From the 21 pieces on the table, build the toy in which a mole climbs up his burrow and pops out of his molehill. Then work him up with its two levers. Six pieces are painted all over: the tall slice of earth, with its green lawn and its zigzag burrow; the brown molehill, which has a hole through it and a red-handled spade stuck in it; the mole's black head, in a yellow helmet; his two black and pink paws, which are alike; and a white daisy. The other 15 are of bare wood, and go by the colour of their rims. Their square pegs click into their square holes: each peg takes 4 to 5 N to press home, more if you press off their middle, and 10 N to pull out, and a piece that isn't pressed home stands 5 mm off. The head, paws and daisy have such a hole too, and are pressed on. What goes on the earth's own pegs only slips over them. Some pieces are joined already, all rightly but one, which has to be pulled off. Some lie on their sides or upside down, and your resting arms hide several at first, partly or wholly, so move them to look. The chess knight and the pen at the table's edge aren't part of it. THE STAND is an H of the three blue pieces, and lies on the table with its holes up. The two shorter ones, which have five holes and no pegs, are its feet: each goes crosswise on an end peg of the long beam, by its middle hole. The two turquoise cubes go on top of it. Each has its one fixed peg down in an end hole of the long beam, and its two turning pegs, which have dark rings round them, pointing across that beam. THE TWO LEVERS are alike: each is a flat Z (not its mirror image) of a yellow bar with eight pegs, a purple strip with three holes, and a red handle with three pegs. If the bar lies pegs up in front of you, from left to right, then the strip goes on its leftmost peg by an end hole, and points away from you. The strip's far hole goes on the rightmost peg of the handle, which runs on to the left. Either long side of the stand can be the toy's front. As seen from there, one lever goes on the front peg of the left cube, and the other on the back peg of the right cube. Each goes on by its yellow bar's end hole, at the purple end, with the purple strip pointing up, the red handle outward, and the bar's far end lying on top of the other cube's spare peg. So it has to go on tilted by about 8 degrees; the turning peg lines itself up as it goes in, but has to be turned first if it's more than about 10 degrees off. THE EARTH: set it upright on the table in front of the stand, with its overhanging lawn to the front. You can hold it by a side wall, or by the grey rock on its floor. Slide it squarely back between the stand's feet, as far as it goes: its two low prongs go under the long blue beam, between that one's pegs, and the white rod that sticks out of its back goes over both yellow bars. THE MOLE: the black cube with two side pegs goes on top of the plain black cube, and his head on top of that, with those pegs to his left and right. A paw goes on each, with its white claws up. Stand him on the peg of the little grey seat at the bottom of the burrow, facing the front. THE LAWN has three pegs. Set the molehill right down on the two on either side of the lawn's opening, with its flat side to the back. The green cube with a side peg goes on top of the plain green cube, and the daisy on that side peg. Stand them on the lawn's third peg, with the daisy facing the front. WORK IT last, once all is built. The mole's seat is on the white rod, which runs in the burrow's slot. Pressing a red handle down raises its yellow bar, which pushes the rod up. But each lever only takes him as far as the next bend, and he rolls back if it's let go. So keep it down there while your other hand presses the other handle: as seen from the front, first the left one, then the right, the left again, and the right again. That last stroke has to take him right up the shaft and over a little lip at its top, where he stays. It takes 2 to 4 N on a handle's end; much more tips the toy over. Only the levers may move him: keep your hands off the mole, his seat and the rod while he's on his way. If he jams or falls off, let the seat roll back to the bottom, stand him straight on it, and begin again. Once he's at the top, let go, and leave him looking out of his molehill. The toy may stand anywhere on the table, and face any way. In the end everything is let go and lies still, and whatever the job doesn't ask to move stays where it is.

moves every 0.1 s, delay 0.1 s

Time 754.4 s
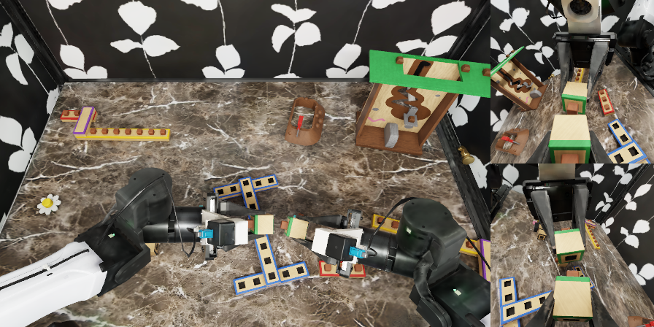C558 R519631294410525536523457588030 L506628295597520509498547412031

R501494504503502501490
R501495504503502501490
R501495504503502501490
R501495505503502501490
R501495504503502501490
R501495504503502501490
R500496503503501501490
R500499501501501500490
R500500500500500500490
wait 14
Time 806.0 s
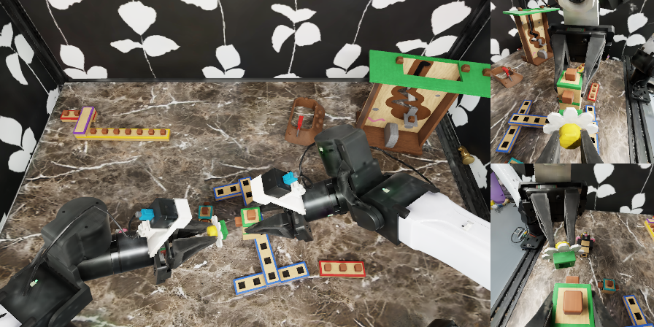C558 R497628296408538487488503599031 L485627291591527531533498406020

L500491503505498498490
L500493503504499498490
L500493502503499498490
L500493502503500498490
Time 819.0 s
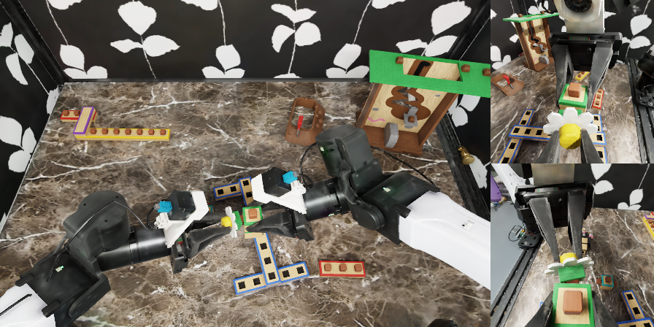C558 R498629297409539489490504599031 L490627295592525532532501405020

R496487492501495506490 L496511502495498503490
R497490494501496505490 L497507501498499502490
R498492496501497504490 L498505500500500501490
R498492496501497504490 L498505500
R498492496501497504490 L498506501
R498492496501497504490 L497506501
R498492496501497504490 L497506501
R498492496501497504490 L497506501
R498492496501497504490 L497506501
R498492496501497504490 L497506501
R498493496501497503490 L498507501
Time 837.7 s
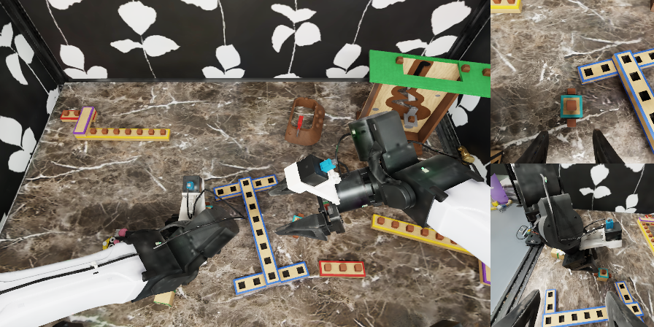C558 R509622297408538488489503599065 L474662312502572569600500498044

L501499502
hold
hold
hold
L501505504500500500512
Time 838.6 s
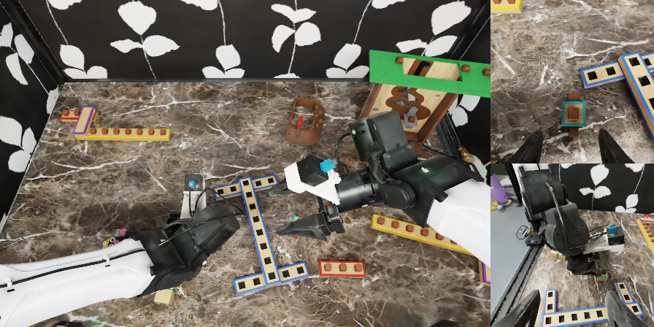C558 R509622297408538488489503599065 L473666315499572570600502499056

L506513507501502498500
L507510506501502497500
L506510505500502497500
L504509504499502497500
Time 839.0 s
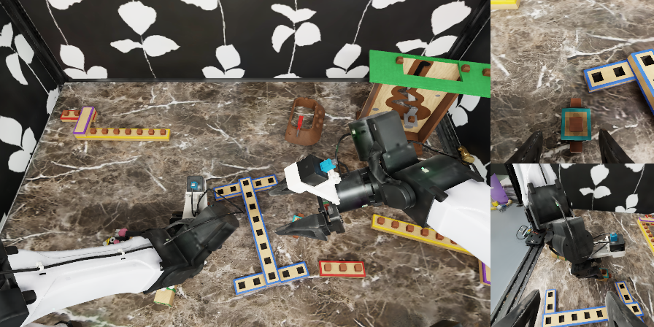C558 R509622297408538488489503599065 L473670317498571571600503500056

L505508503499502497500
L506509502499502498500
L505511502498502498500
L504510501498502498500
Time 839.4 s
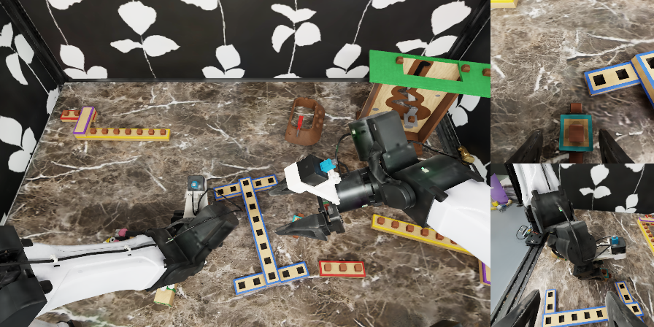C558 R509622297408538488489503599065 L473672319499570571600502500056

L504508501498502498500
L505505499499502498500
L505504499498502498500
L504503498498502498500
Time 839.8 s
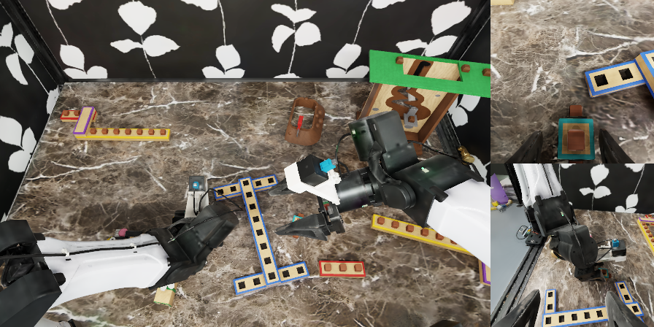C558 R509622297408538488489503599065 L473674319498570571600502500056

L503503498498502498500
L503503498498502498500
L503503498498502498500
L503504497498502498500
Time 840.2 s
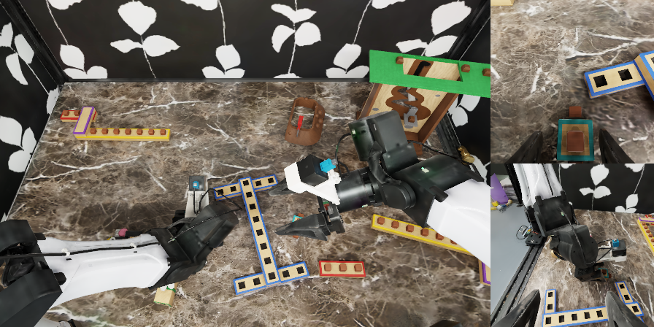C558 R509622297408538488489503599065 L474674320499570571600502500056

L503504497498502498500
L503504497498502498500
L504503497498502498500
L504503497498502498500
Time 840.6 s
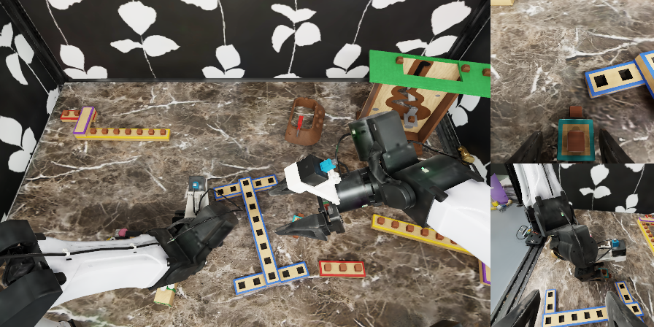C558 R509622297408538488489503599065 L473674320499570572600502500056

L503503497498502498500
L503503497498502498500
L504504496498502498500
L505504495498502498500
L505504495498502498500
L505504495497502498500
L504504496497502498500
L505503496498502498500
L505504496498502498500
L505504496498502498500
L504504496498502498500
L505504495497502498500
L505504495497502499500
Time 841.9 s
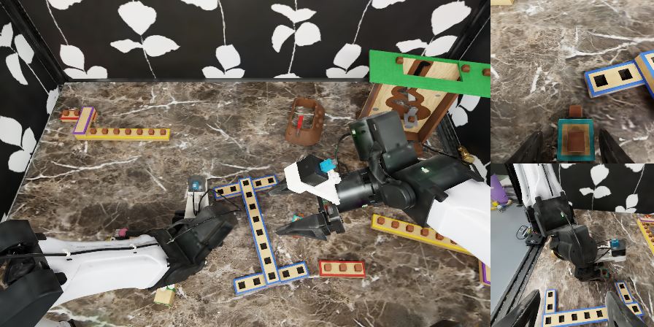C558 R509622297408538488489503599065 L473674319499570572600502499056

L505503496497502498500
L504503496497502499500
L504503496497502499500
L505503496498502499500
L505503496498502499500
L505503496497502498500
L504503496498501498500
R501500502502501500491 L504503496498502499460
R501500504505503501491 L505503496497502499460
R503500507510506502494 L504503496498502499462
R504498510515508503500 L504504496497502499470
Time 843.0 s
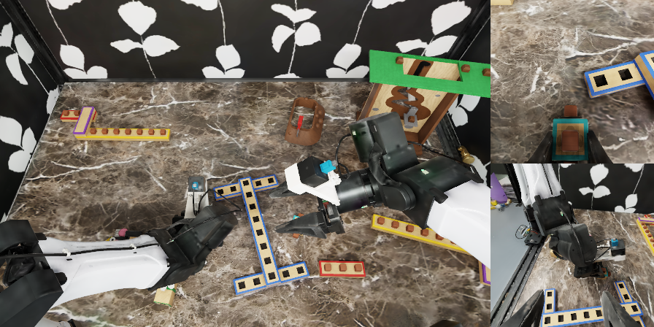C558 R509623297408538490490502599057 L473674319499570572600501499031

R505495515519511504500 L504504495497502499470
R504494520522512505500 L504504495497502499470
R504494522523514505500 L504495495497502499490
R504493524524514505500 L504486495497502499490
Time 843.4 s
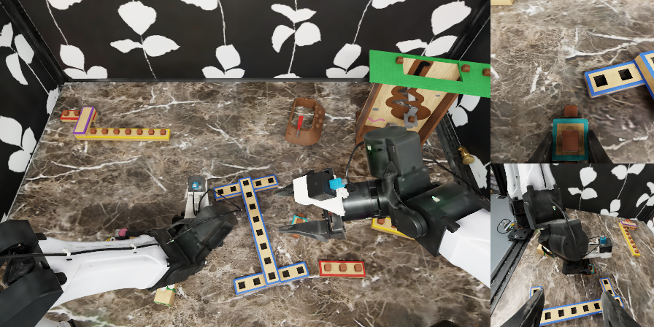C558 R511625299407536503498486599056 L473674319499570572600501499031

R505490525525515506500 L506471495495501496490
R505488525525515506500 L509458497494501492490
R503487521519512505500 L511464498495501492490
R503486521520512505500 L510473497490499488490
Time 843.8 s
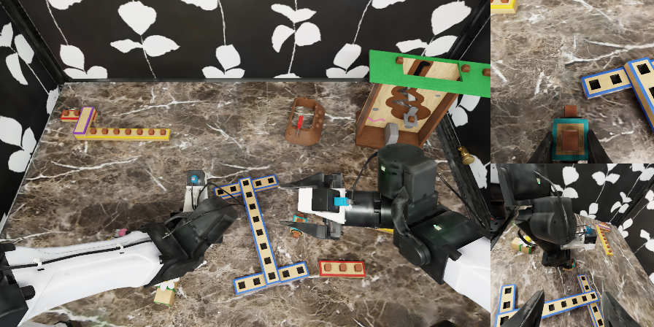C558 R513626303407530521510467594056 L475666320501571571600499499031

R504486521522512506500 L509484494484498486490
R505489520523513506500 L512483495480497481490
R506487520524514507500 L517476495480497477490
R504482521524513507500 L520474493480497475490
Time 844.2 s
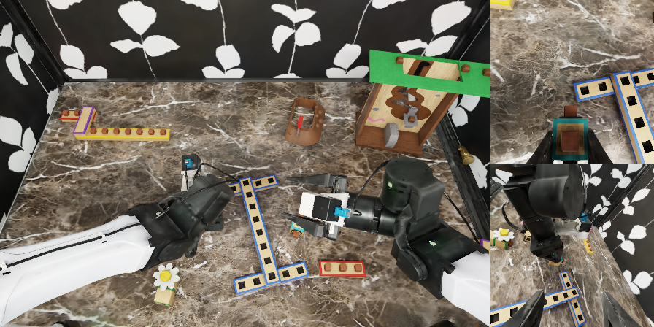C558 R515627307409523535521453586056 L476661321507578563599488504031

R502480519524512507500 L520475491479498475490
R494480519519509506500 L521475490478498475490
R487484519514507504500 L521474490478498474490
R487486516509505503500 L522474490478498474490
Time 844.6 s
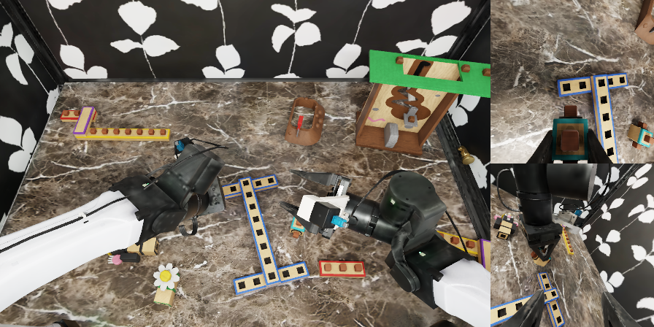C558 R515626311412513545530440575056 L480654322522584550594468513031

R490486514507504503500 L522475490478498474490
R495481512507504504500 L522475489478498475490
R496480510507503504500 L523476490477498475490
R496481507506502503500 L523475490477498475490
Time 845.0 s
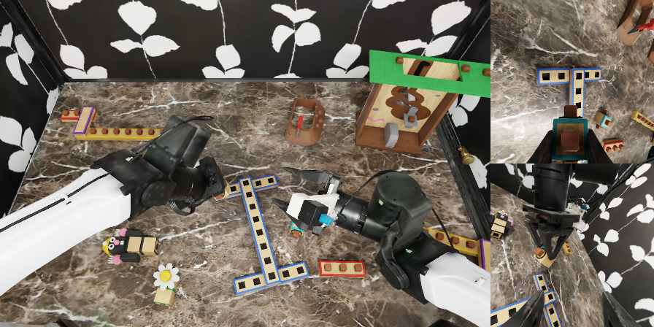C558 R512628313413513548531439573056 L484646323538585537584451524031

R496482506506501503500 L523474490477498474490
R496483506505501503500 L523473490477498474490
R497484506505501503500 L524471490478498474490
R497484506505501503500 L524469491478498474490
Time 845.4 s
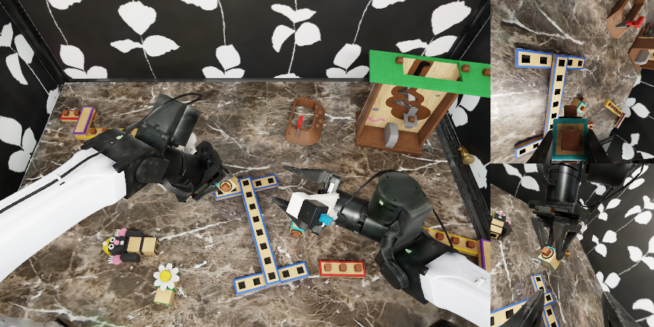C558 R512627313413512548531438572056 L488641323554581525571441538031

R497484506505501503500 L524468491478498473490
R497485506505501503500 L523467492479499474490
R497485506505501503500 L521469492480499475490
R497487505504501502500 L519471493484500479490
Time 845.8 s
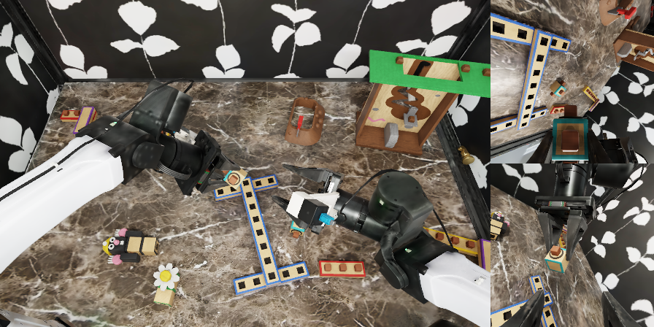C558 R512626314413511548532438571056 L493635323568572514556436553031

R497488504503501502500 L517473494487500481490
R498489504503501502500 L516473496490501483490
R498490504502501502500 L515474498491501484490
R498491504502501501500 L513476498493501486490
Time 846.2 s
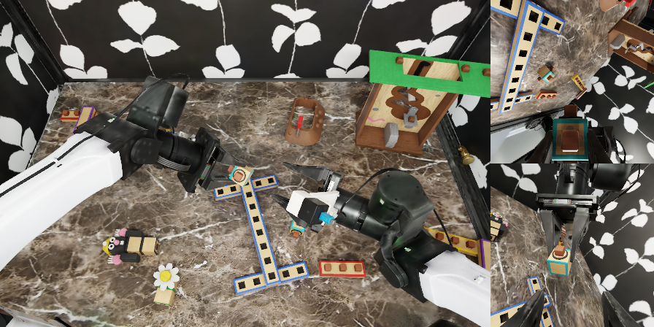C558 R512625314413510548532437571056 L495632322576564508546437562031

R498491504502501501500 L512476498493501486490
R498491504502501502500 L512476498493501486490
R498492503 L510478498494502488490
R498492503 L509480498495502489490
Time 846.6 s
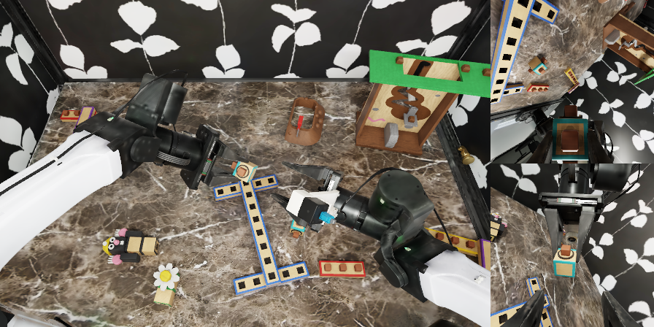C558 R512625314413509548532437571056 L497629322581559507540437566031

R498492503 L509482497496502490490
R498492503 L508482497497503491490
R498492503 L507484497498503492490
R498492503 L506486496498503493490
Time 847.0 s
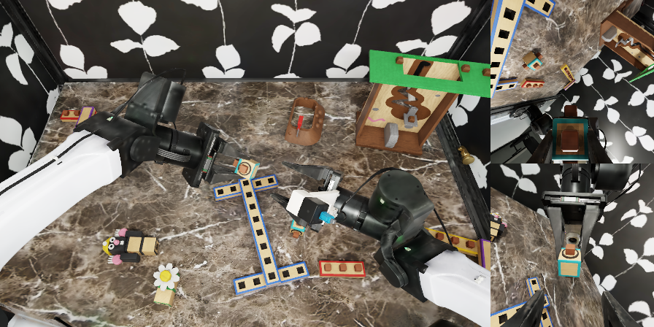C558 R512625314413509548532437570056 L498628323583556506537437568031

R498493503 L506486497498503493490
R499494503 L506487496498503494490
R500497502 L506487496499503494490
L505487496499503494490
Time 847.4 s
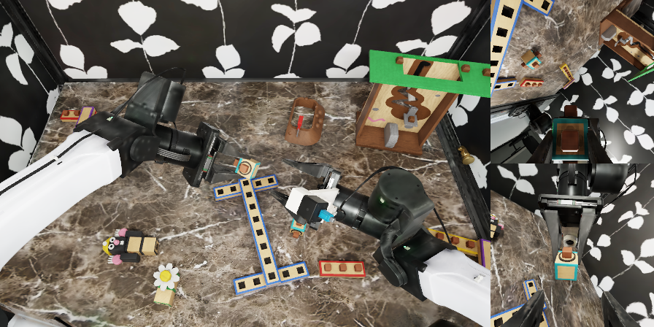C558 R511624315413508549533436569056 L498627323583555506537437569031

L505487496499503494490
L505488496499503494490
L505488496498503494490
L505488496498503494490
L505488495498503494490
L505488496498503494490
L505488496499503494490
L505488495499504494490
L505488495499504495490
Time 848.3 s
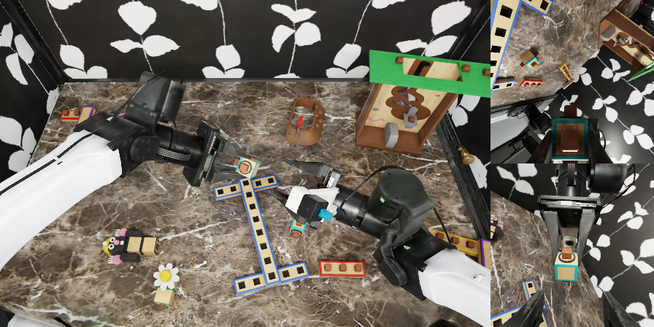C558 R511623315413507549534436569056 L498627323583555506536437569031

L505489495498504495490
L505489495498503495490
L505489495498503495490
L505488495498503495490
L505488495498503495490
L505488495498503495490
L505488495498503495490
L505488495498503495490
L504489496499503495490
L503491497499503496490
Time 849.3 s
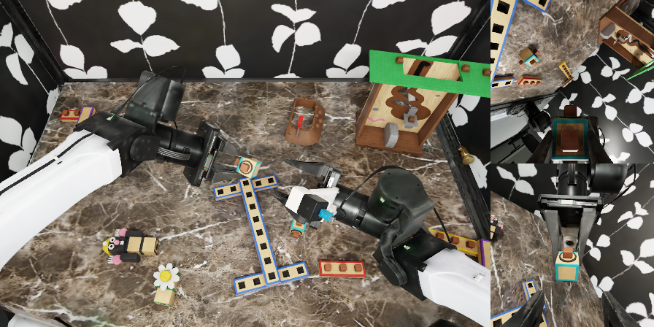C558 R511623315413507549534436569056 L499626322585553505536437569031

L502494498500502497490
L501496499
L501497499
L500498500
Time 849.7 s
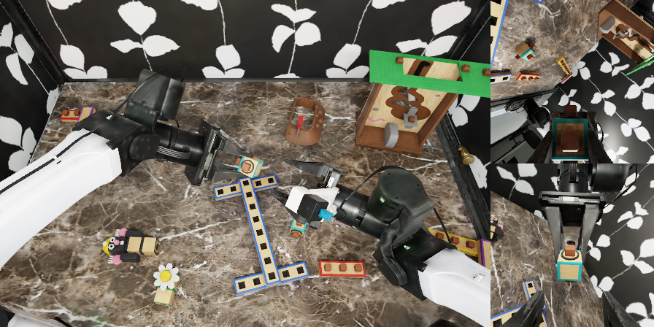C558 R511623315413507549534436569056 L499625322586551503535437569031

L500498500
L500498500
L500498500
L500498500
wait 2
R493502503
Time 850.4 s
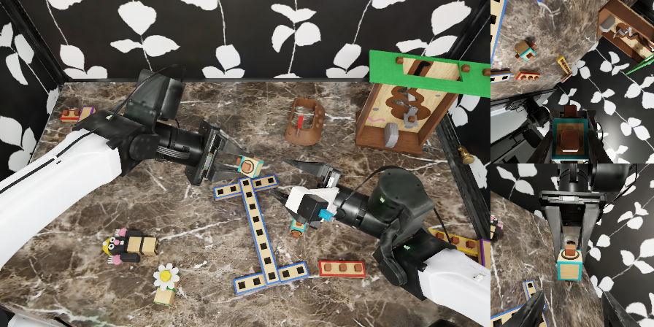C558 R511623315413507549534436569056 L499625322586551503535436569031

R485504506
R481504509
R482501509
R487497508
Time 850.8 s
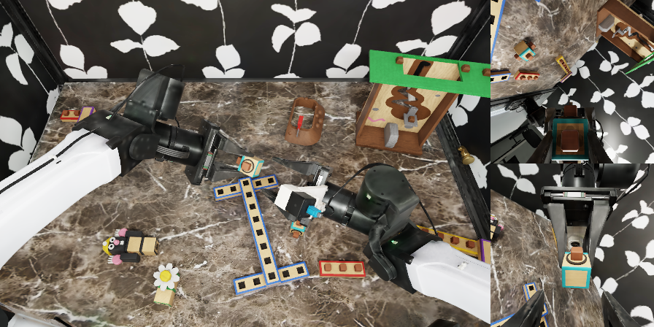C558 R507625317413509548533437571056 L499624322586550503535436568031

R490496506
R492498504
R492499504
R492500504
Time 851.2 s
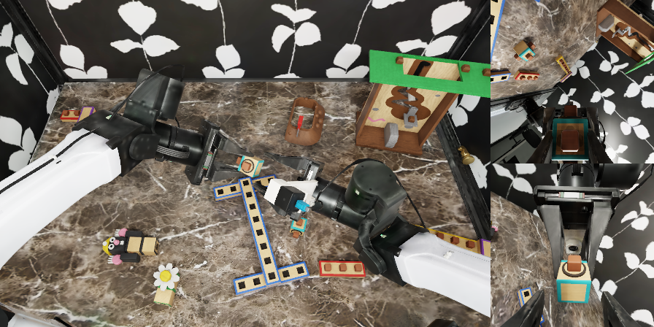C558 R504625319413508549533436570056 L499624322586550503535436568031

R492499503
R493499502
R494499502
R496500501
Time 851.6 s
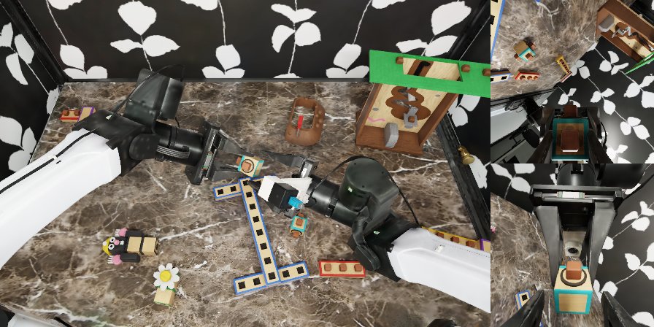C558 R502625321413508549534436569056 L499624322586550503535436568031

R497500500
R498500499
R498500499
R498500499
R498500499
R499500498
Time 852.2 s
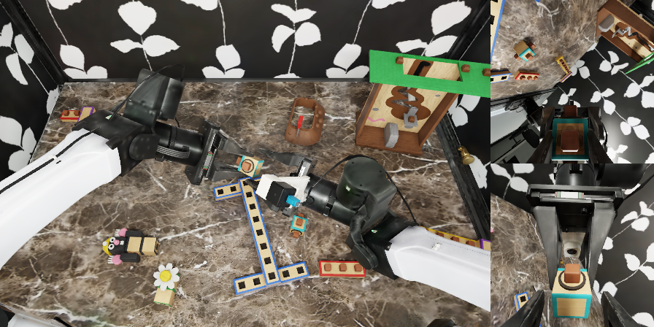C558 R501625321413508549534436569056 L499624322586550503535436568031

R499500499
hold
hold
R500501499500500500460
R500501500500500500460
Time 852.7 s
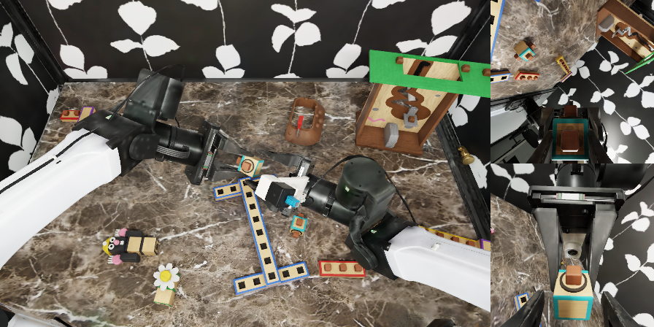C558 R501625321413508549534436569047 L499624322586550503535436568031

R500501500500500500463
R500501499500500500471
R500501499500500500471
R500501499500500500471
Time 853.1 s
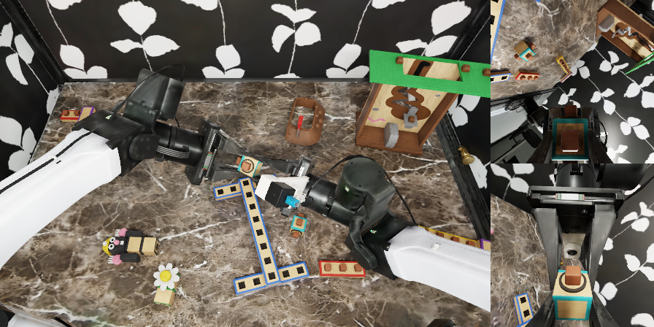C558 R501625321413507549534436569030 L499624322586550503535436568031

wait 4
L500500500500500500535
L499500500500500500535
L499500500500500500529
R501502500
R501503500 L494497499
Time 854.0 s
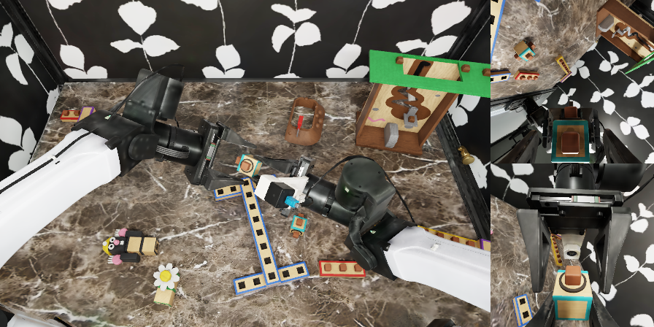C558 R500624321413507549534436569030 L499624322586550503535436568064

R501503500 L489494499
R501503500 L479489498
R501503500 L472484496
R501503500 L475484495
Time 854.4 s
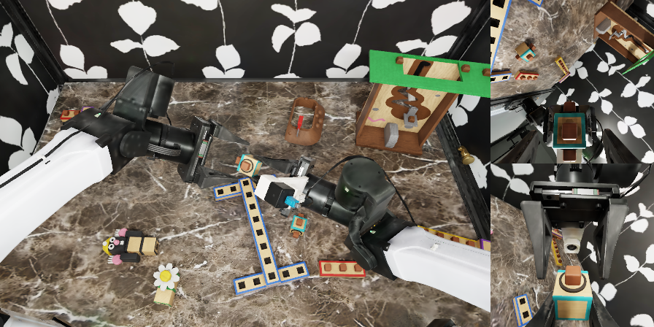C558 R500624321413507549534436569030 L495623323586550505533436569064

R501502500 L481484494
R502504496498500497490 L491490492500504501500
R503506493497500495490 L497494492499503501500
R505511487494500490490 L500496495
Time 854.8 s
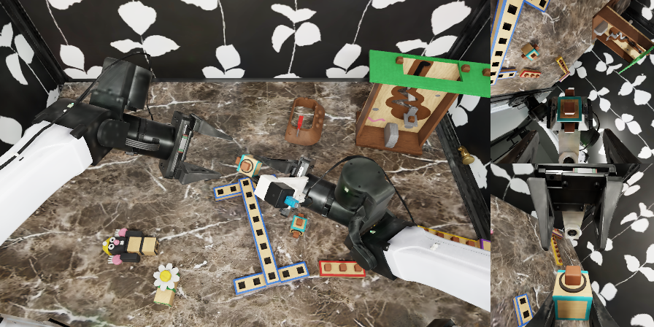C558 R500625321413508550534436569030 L489619322586550505533436569064

R506512482493499486490 L501496497
R508517477491499481490 L501495497
R509522475489499477490 L501495498
R510525473487499474490 L501495498
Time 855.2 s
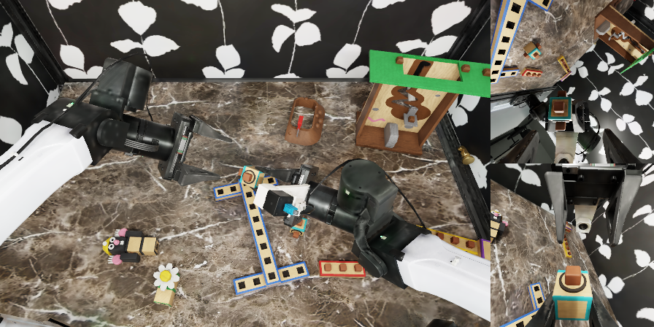C558 R502627315415520548527438573030 L489620322586551504534437570064

R511526471487499472490 L501495498
R514529470486499471490 L501495498
R516531468485499470490 L501495498
R518531468485500470490 L501495498
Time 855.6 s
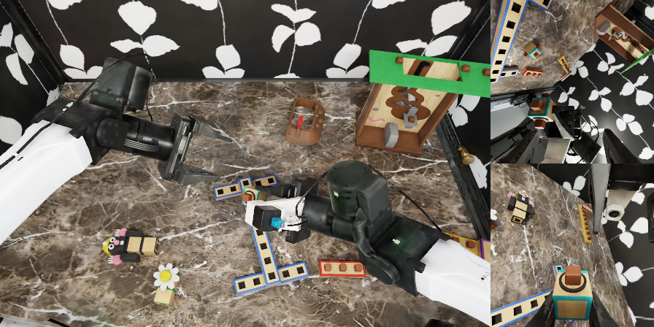C558 R503633308422545543512442581030 L489619322586551504534437570064

R519528467486500471490 L501497499
R520526467486500471490
R521526468486500471490
R521526468486500471490
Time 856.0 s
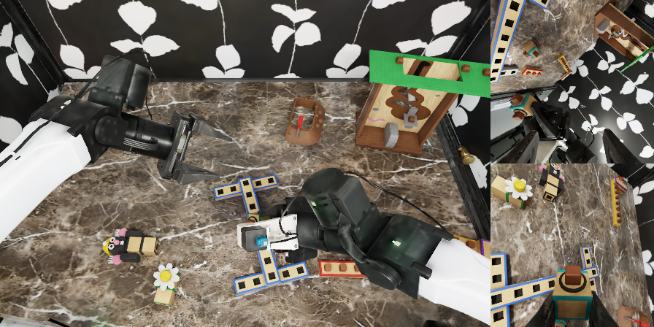C558 R505640299436568535497451587030 L489618321586551504535436569064

R522528467485500470490
R524527467485501471490
R524524468485501472490
R523524473488502476490
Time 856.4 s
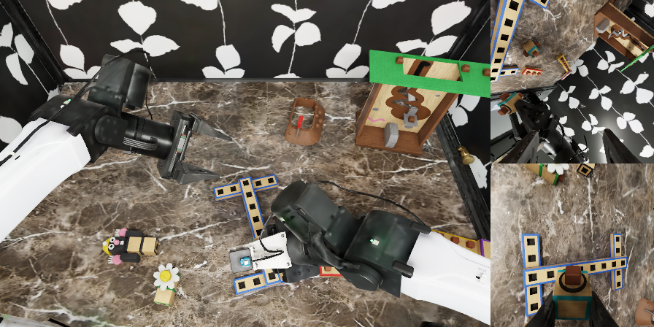C558 R507647290455586525484465592030 L489618321586551504535436569064

R520523477490501480490
R518520482492501485490
R514516488494501490490
R511513492496501493490
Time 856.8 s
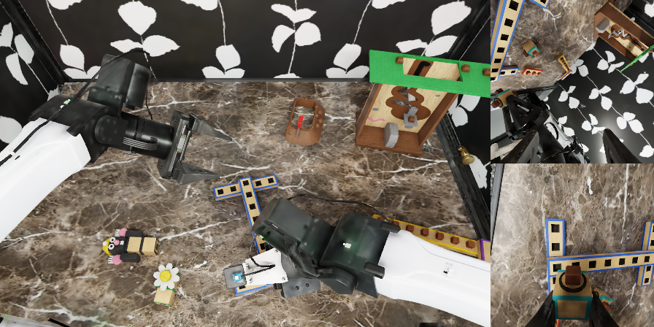C558 R510654284471594518480476595030 L489618321586551504535436569064

R510513494497500495490
R510515493497500495490
R509515494497499496490
R507511494497499497490
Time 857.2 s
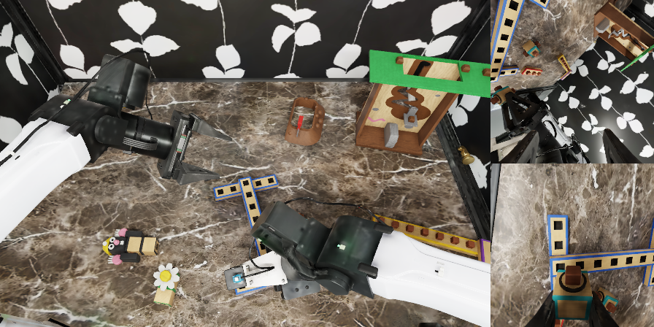C558 R511656284473595517480477595030 L489618321586551504535436569064

R506511495498499497490
R507512495498499497490
R507511494498499497490
R508508494497499497490
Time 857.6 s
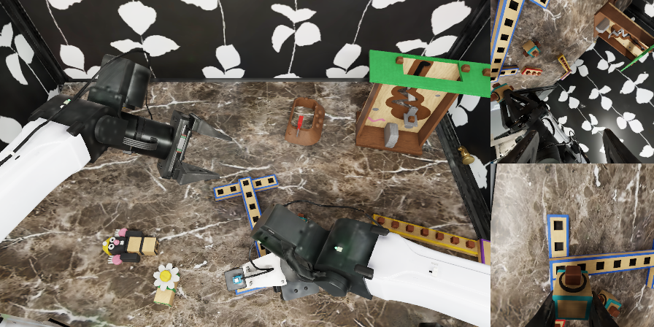C558 R511659284473595517481477595030 L489618321586551504535436569064

R507505495497499497490
R507505494497499497490
R507505494497499497490
R507505494497499497490
R507505494497499496490
R508505494497499496490
R508505494497499496490
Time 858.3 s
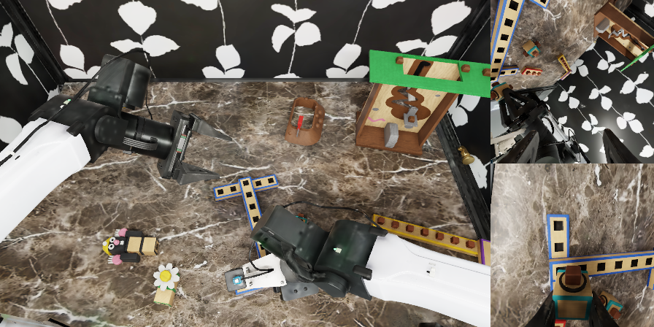C558 R511659284473595518481477595030 L489618321586551504535436569064

R508504494497499497490
R508503494497499497490
R508504494497499497490
R508504494497499497490
R508504494497499497490
R507503494497499497490
R508504494497499497490
R507503494497499497490
R507503494497499497490
R507504494497499497490
R507504494497499497490
R507503494497499497490
R507503494497499497490
R508504494497499497490
R508504494497499497490
R507504494497499497490
R507503494497499497490
R507503494497499497490
R507503494497499497490
R505503496498499498490
R502501499499500499490
R500500500500500500490
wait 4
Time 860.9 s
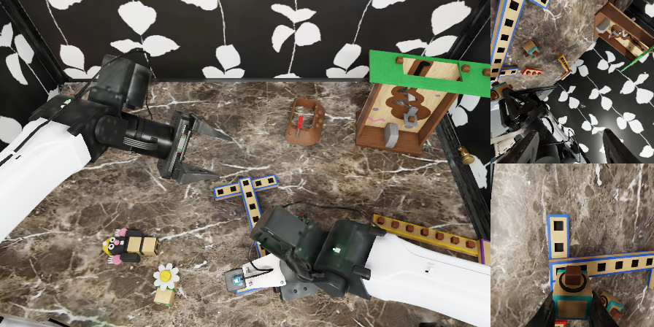C558 R511659284473595518481477595031 L489618322586551504535436569064

hold
R502501498499500499490
R504503496498499498490
R505503495498499497490
R506504494497499497490
R507504493497499496490
R506504494497499497490
R505503494498499497490
R504503495498499498490
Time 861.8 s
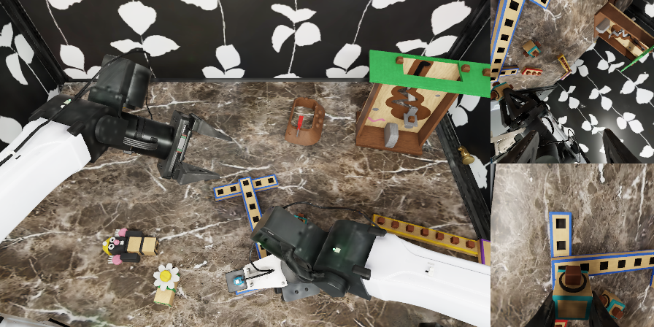C558 R512660284474595517480478595031 L489618322586551504535436569064

R504503495498499498490
R504503495498499498490
R504503496498499498490
R504503495498499498490
R503502496
R503502496
R503502496
R502502496
